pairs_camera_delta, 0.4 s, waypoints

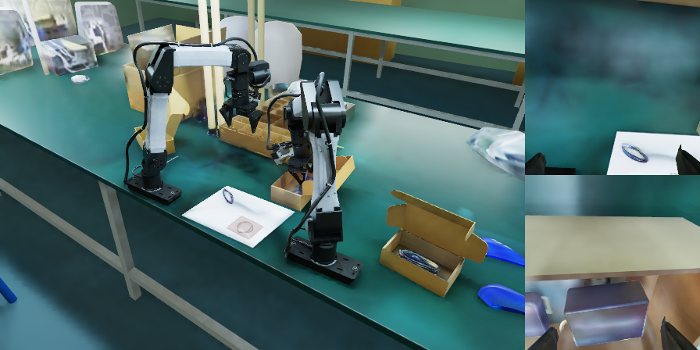R 146 3 1333, 18 80 57, 46 -58 67, 71. L -72 -168 1369, 1 82 58, 87 27 -40, 91. Camera 785, 0 -84 -55

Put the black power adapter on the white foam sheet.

R: position x=+0 y=+14 z=+6 rotation rx=-0.6 ry=-0.1 rz=-0.1 grip=-1 | L: position x=+0 y=+0 z=+0 rotation rx=+0.0 ry=+0.0 rz=-0.1 grip=+1
